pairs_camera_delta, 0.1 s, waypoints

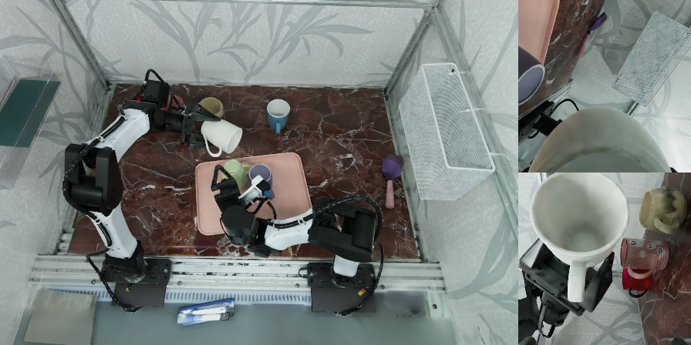R -105 11 884, -32 -82 48, 9 48 87, 76. L -135 -123 923, 96 18 23, 27 -79 -54, 76. Camera 989, 2 -46 -89

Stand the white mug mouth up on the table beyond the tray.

R: position x=-3 y=-7 z=-15 rotation rx=+1.2 ry=-3.9 rz=+1.9 grip=-1 | L: position x=+1 y=-6 z=-9 rotation rx=+2.3 ry=+2.4 rz=-0.1 grip=-40
